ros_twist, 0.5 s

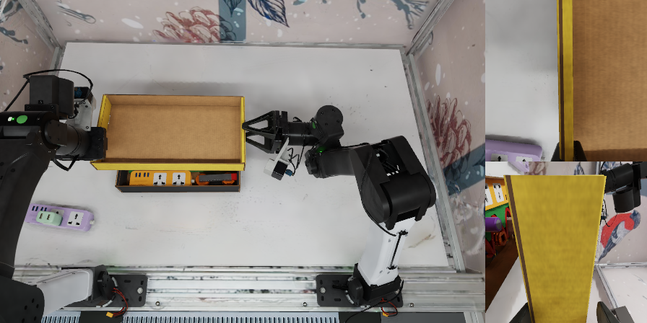R 347 -30 163, 1 100 4, 1 -4 100, 52. L 297 306 178, 33 0 -94, 1 -100 0, 8. Camera -12 -4 847, 38 -2 -92, 0 -100 2

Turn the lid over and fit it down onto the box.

right_twist: {linear: {x: 0.002, y: 0.001, z: -0.002}, angular: {x: 0.00, y: 0.01, z: -0.02}}
right_gripper: {position: 0.030}
left_twist: {linear: {x: 0.001, y: -0.001, z: 0.000}, angular: {x: -0.01, y: -0.01, z: 0.00}}
left_gripper: {position: 0.000}
